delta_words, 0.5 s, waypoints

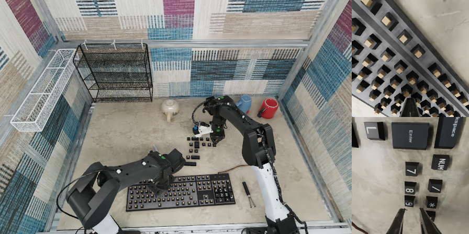R 180 866 543, -1 99 -13, 3 13 99, 21. L -72 870 297, -1 100 -3, 66 3 75, 0. Camera 899, -1 78 63, 100 2 0

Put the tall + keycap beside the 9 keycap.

R right 25 up 43 near 143 tipaway 2 ccw 3 open 24 L right 5 down 16 away 4 tipaway 1 tipright 1
